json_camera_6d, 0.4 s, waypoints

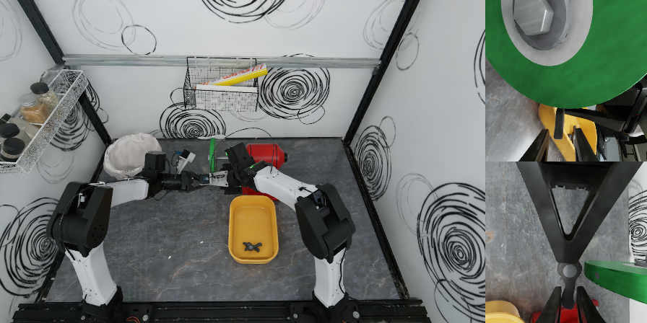R -79 73 913, -55 19 82, -7 -98 18, 17. L -132 76 903, 94 6 34, 35 -20 -92, 26. Camera 883, 1 -64 -76
{"right": {"position": [-0.079, 0.073, 0.913], "rotation": [-0.835, -0.044, -0.549, -0.068, -0.981, 0.182], "gripper": 0.017}, "left": {"position": [-0.132, 0.076, 0.903], "rotation": [-0.013, -0.978, 0.209, 0.350, -0.200, -0.915], "gripper": 0.026}}

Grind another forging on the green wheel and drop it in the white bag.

{"right": {"position": [-0.078, 0.073, 0.913], "rotation": [-0.832, -0.045, -0.553, -0.068, -0.981, 0.182], "gripper": 0.000}, "left": {"position": [-0.132, 0.073, 0.905], "rotation": [-0.015, -0.978, 0.206, 0.350, -0.198, -0.916], "gripper": 0.000}}
